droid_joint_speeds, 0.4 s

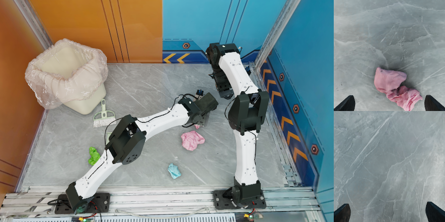R joints 9 134 133 -90 23 92, 451 -301 140, 5 -40 -92, -99 -12 -1, 91. L joints -58 141 125 -48 -19 -36, 356 -154 61, 49 -16 -86, -31 -95 1, 82. Camera -110 1 851, 53 -3 -85, -3 -100 2

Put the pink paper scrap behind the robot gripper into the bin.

[0.00, 0.00, 0.00, 0.00, 0.00, 0.00, 0.01, 0.00, 0.02, 0.01, 0.01, 0.02, 0.00, 0.11]
